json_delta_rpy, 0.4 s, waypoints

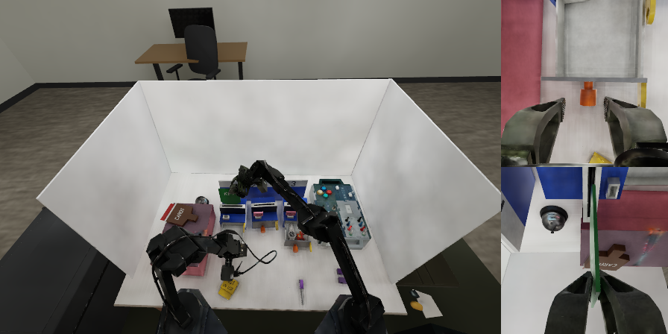R 458 165 250, 0 61 -79, -100 0 0, 3. L 264 179 71, 35 23 -91, 1 -97 -24, 44. Camera -123 36 1010, 69 4 -72, 3 -100 -3

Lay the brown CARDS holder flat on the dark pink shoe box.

{"right": {"position": {"x": -38.2, "y": -63.9, "z": 24.9}, "rotation": {"roll": 5.8, "pitch": 23.8, "yaw": -1.0}, "grip": 0.00}, "left": {"position": {"x": 2.3, "y": 35.9, "z": 88.9}, "rotation": {"roll": -9.6, "pitch": -3.4, "yaw": 22.5}, "grip": 0.67}}
